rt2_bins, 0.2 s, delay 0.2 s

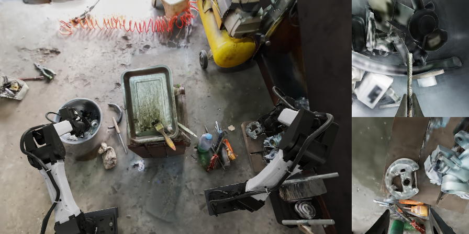R 278 -548 238, 3 -18 -98, -97 -24 1, 52. L 497 396 70, 27 -1 -96, 43 -89 13, 6. Camera 109 -66 1156, 31 -6 -95, -18 -98 0

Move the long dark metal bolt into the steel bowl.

0 128 128 128 128 128 128 113 128 128 128 128 129 128 255
